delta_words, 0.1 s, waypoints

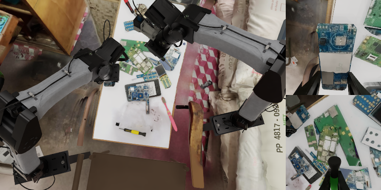R 41 672 332, -34 93 14, 55 8 83, 13. L -131 767 261, 1 98 20, 100 -1 -2, 46. Camera 829, 1 97 23, 100 -1 0

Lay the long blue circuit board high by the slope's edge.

R left 1 up 17 near 11 tipnear 2 cw 3 tipleft 5 close 13 L right 2 down 1 away 13 tipaway 1 cw 1 tipright 1 close 13
